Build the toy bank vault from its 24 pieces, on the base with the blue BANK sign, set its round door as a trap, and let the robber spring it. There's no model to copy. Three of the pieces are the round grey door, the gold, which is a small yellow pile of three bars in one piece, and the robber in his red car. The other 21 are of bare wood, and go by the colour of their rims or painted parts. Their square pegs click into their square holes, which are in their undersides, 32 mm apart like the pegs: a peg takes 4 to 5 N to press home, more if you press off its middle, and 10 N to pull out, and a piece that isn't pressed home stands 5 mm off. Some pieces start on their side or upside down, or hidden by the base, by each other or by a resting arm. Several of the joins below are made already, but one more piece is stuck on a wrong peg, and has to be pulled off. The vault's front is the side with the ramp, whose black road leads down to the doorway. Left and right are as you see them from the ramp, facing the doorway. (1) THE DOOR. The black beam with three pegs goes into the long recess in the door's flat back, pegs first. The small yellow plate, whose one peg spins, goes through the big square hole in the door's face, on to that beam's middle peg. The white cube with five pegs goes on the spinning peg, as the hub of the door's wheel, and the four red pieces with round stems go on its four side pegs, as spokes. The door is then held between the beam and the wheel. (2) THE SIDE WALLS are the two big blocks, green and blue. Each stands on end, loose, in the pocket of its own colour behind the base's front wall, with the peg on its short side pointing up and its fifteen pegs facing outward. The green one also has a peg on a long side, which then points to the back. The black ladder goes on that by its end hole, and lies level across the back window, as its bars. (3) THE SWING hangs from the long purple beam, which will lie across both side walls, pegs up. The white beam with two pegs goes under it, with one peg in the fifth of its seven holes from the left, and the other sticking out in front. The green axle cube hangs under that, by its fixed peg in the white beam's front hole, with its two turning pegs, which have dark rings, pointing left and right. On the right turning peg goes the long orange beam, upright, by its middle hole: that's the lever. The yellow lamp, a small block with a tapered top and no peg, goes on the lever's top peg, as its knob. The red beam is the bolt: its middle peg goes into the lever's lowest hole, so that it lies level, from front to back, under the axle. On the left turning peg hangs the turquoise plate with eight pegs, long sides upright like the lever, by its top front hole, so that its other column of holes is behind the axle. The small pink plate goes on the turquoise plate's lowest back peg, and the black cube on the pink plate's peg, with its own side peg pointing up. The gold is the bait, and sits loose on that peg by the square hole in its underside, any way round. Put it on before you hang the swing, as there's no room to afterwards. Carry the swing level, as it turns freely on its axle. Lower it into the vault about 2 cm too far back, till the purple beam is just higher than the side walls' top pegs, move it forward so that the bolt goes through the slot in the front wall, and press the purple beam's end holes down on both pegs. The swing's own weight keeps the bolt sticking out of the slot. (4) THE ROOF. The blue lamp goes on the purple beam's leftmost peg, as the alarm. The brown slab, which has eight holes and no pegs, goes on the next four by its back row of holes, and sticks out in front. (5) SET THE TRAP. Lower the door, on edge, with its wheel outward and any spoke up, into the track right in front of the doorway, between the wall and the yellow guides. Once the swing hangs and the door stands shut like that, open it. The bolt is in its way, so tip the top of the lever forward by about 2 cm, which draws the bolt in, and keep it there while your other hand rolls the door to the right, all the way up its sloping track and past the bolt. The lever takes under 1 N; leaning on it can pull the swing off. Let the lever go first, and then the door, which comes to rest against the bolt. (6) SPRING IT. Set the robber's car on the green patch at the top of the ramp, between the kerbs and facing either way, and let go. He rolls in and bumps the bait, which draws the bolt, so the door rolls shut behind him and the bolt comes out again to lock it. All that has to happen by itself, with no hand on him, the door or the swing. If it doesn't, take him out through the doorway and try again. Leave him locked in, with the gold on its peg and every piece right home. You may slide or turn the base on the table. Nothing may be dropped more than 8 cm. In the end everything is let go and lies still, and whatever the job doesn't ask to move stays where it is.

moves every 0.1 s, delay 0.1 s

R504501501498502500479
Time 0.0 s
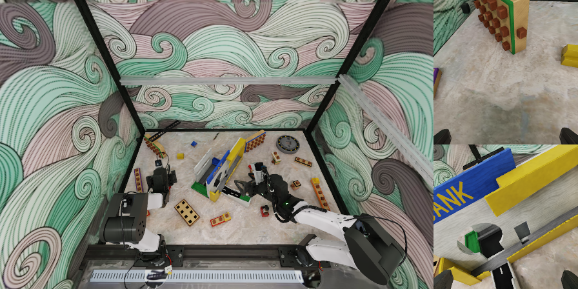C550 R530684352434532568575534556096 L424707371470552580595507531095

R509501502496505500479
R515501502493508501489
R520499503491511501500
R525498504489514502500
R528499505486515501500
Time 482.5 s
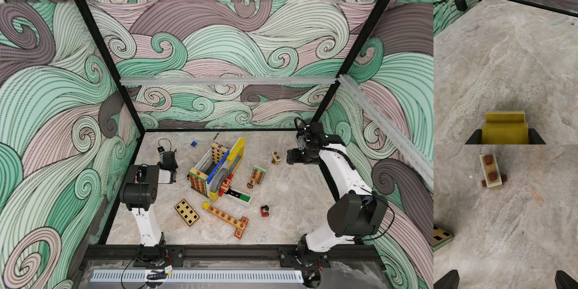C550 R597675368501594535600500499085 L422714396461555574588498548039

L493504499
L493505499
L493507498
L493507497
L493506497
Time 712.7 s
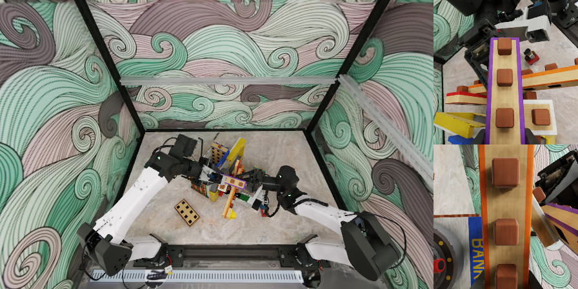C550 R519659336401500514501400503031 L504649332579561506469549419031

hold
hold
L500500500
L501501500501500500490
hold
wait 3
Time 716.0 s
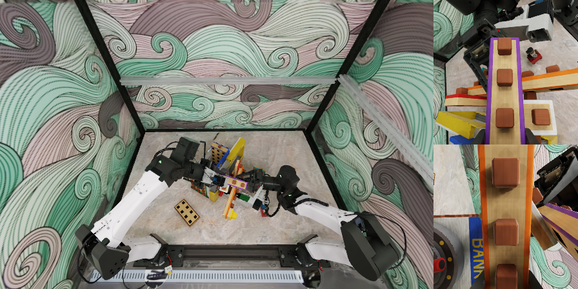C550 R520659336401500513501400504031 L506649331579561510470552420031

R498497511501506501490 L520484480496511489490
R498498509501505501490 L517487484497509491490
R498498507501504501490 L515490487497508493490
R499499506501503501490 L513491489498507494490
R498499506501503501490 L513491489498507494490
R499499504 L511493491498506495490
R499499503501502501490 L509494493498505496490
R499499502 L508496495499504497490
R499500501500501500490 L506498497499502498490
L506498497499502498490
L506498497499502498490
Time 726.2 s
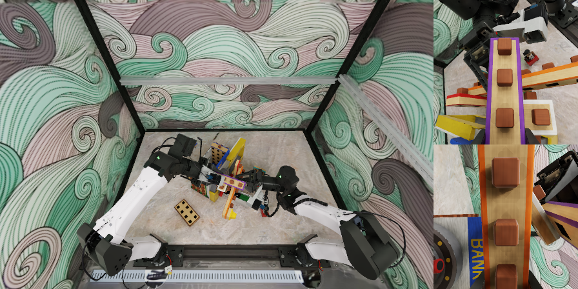C550 R519659336401499514501400503031 L504648332580560505467551421031

L502500499502496500490
L500503500501496500490
L499505503500497501490
L499506502500497501490
L499506502
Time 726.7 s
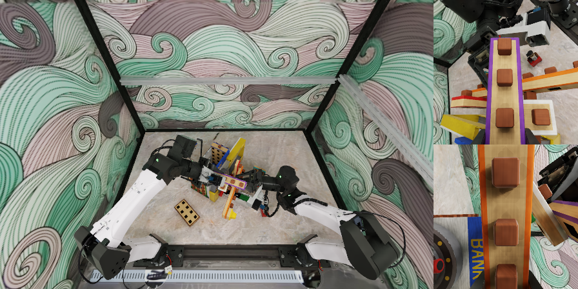C550 R519659336401499514501400503031 L505647331581559507469553421031

L499506502
L499506501
L499506501
L499506501
L499505501
L499505501
L499504501
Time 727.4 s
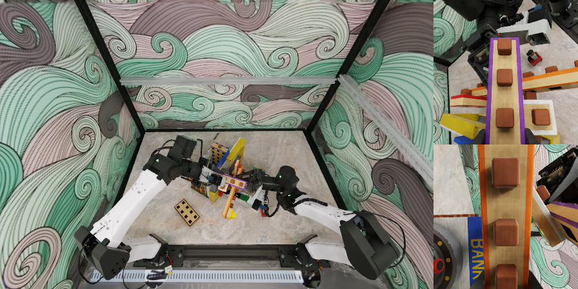C550 R519659336401499514501400503031 L504648331580559508469553421031

L499503500
L500503500
L499503500
L500503500
L500503500
L499503500
L499503500
L500503500
L500503500
L499503500
L499503500
L499503500
L500503500
L500503500
L500502500
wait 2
L501502498
L502503497
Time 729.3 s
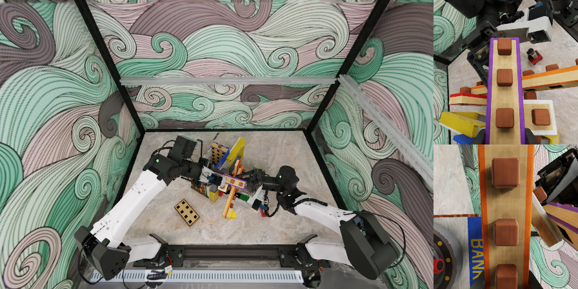C550 R519659336401499514501400503031 L504648331580559509470553421031

L501503498
hold
hold
hold
L500501501
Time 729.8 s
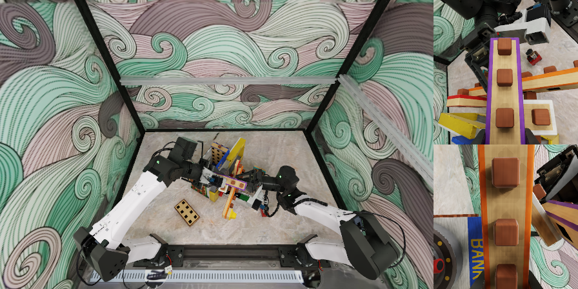C550 R519659336401499514501400503031 L505649331580559509470553421031

L501500501501499500490
hold
hold
hold
hold
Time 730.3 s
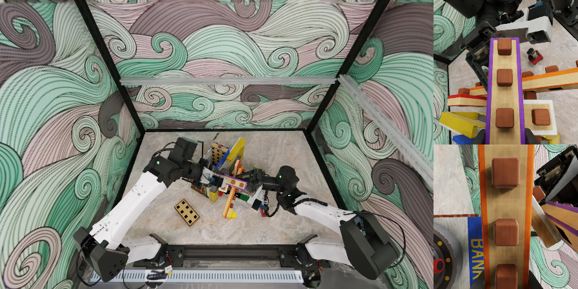C550 R519659336401499514501400503031 L505649331580559510470554421031

hold
hold
L501500498
L502500497501501500490
L503500497
L505499497
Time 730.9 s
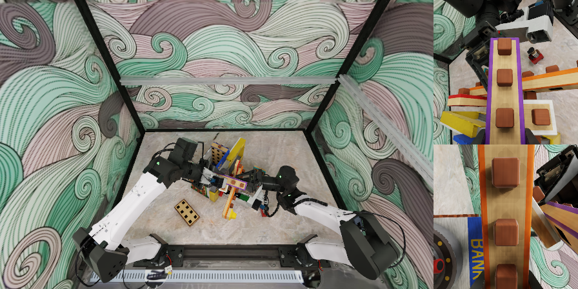C550 R519659336401499514501400503031 L505649331580559511470554421031

R500500501 L507498495499502498490
R500499502500501500490 L509496493499504496490
R500499503 L511493491498505495490
R499499505500503500490 L513491489498507494490
R499498506500504500490 L515489486498508493490
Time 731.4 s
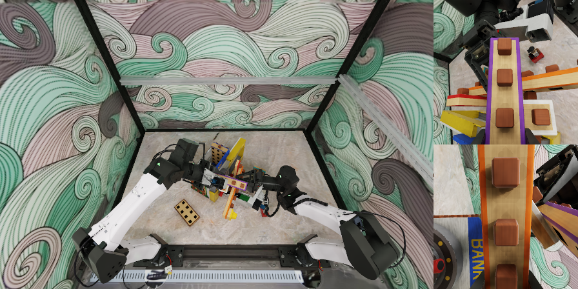C550 R519659336401499513501400503031 L506649331579560512471554421031

R499498508500505500490 L517488484497509491490
R499498509500506500490 L519486482497511490490
R499497510501506500490 L522484480496512489490
R499497510501506500490 L521485480496512489490
R499497510501506500490 L521485480496512489490
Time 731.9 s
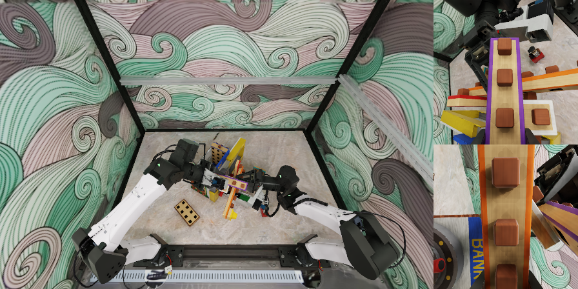C550 R520659336401500513501400503031 L506649331579560513471555421031

R499497508501505500490 L518487484497510491490
R499497507501504500490 L515489487497509492490
R499497505501503500490 L513491489498507493490
R499497505501503500490 L513491489498507493490
R499497504 L512492491498506494490
R500498503501502500490 L510494493498505496490
R500498502 L508495495499504497490
R500498501501501500490 L507497497499503498490
R500498500 L506497497499503498490
R500498500 L506497497499503498490
R500498501 L506497497499503498490
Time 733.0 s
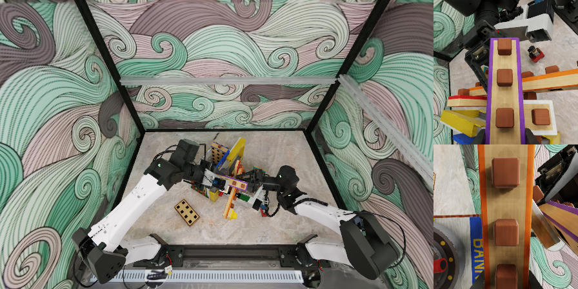C550 R520660336401500513501400504031 L506649330578561513471555421031

R500498501 L506497497499503498490
R500498500 L506497497499503498490
R499497500 L506497497499503497490
R500498501 L506497497499503498490
R500498501 L506497497499503498490
R500498501 L506497498499502498490
R499497501 L505497498499502497490
R499497501 L505497498499502497490
R499497501 L505497498499503497490
R499497501 L505497498499503497490
R499497501 L506497498499503497490
R499497501 L501498499499502498490
R500497501 L497498501499501499490
R500497501 L493499502
R499498501 L490500503500500500490
R500498500 L488500503
R500498499 L487500505499501499490
R500498498 L488500504
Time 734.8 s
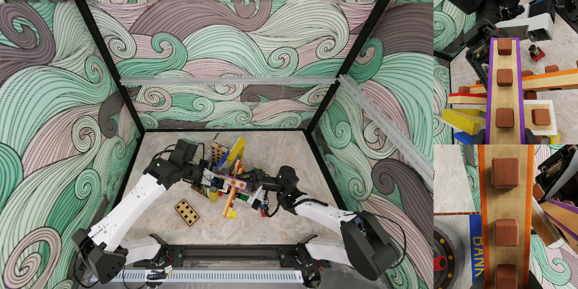C550 R520660337401500516500400504031 L505649331579560513471555421031

R500498497 L490500503
R500498497 L490501502499503499490
R500498497 L490501503
R500498497 L490501505
R500498497 L490501505498502499490
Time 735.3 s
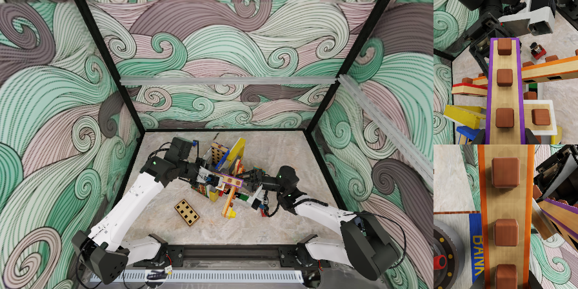C550 R520660337401500516500400504031 L501649333580559513472555422031

R500498497 L491501505
R500498497 L492499503
R500498497 L495498501
R500498498 L496498500
R500498498 L496498501
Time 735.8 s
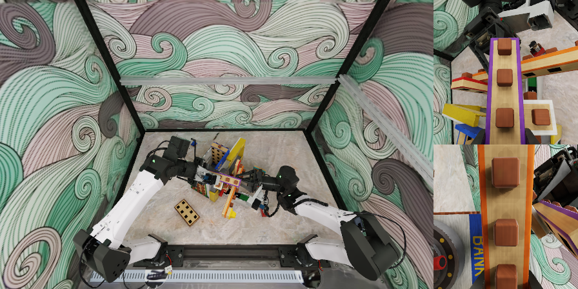C550 R520660337401500516500400503031 L500650334581558511472555421031

R500498499 L496498501
R500498499 L496498502
R500498499 L496498502
R500498499 L496498502
R500498499 L496498502
R500498499 L496498502
R500498499 L497498501
L498500499
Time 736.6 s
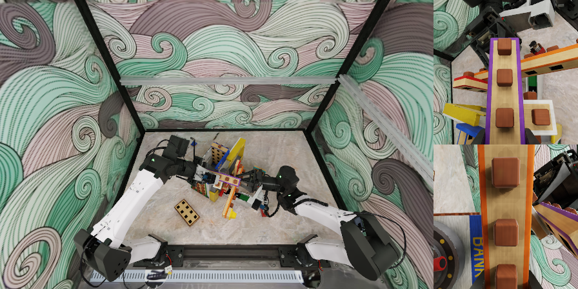C550 R520660336401500515500400503031 L499649335581558511472555421031

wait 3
L501500499
L503499497
L505499495
L507499495
L508499494
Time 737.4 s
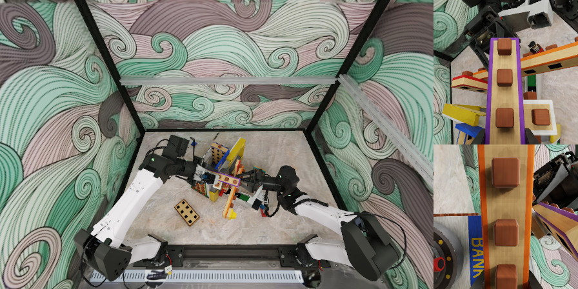C550 R519659336401500514501400503031 L500649334581558510471554421031

L508498494501500500490
L507498496
L506499496
L506499496502498501490
L506499496503497501490
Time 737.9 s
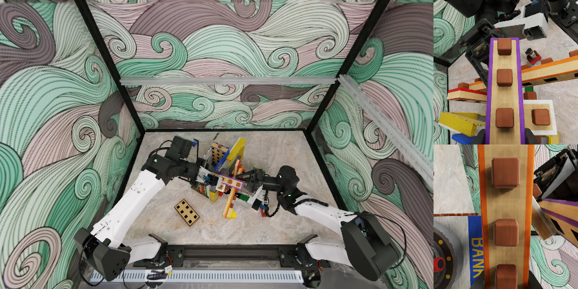C550 R519659336401500514501400503031 L503649331582557507469553421031

L504500498502497501490
L501501500502497501490
L499503502502496501490
L499503502502496502490
L499503502501497502490
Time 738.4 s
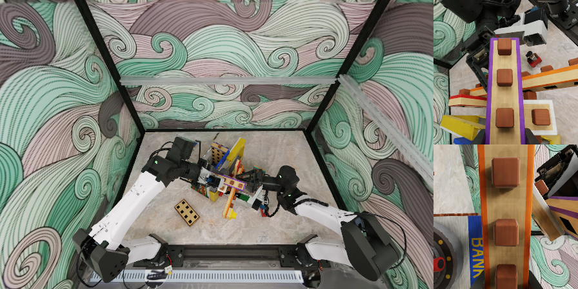C550 R519659336401500514501400503031 L504648330582557508469554422031

L500503502501497501490
L500503501501497501490
L500503501501497501490
L500503501501498501490
L500503501501498501490
L500503501501498501490
L500503501502498501490
L500503501502498501490
L500503501501498501490
L500503501501498501490
L500503501501498501490
L500503501501498501490
L500503501501498502490
L499503501501498501490
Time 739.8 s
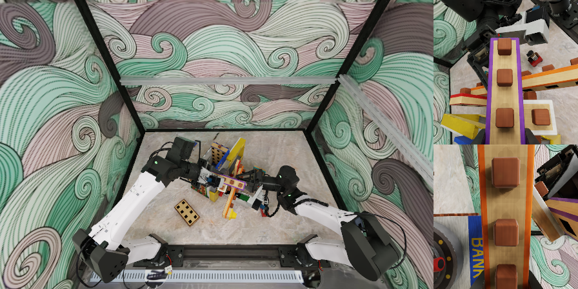C550 R519659336401500514501400503031 L504648331581557509470554422031

L499503500
L499502500
hold
hold
hold
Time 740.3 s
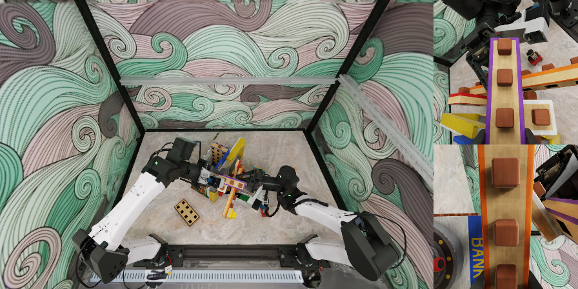C550 R519659336401500514501400503031 L504648331581558509470554422031

L501501501
L502502501502499500490
L502502501
L502501501
hold
hold
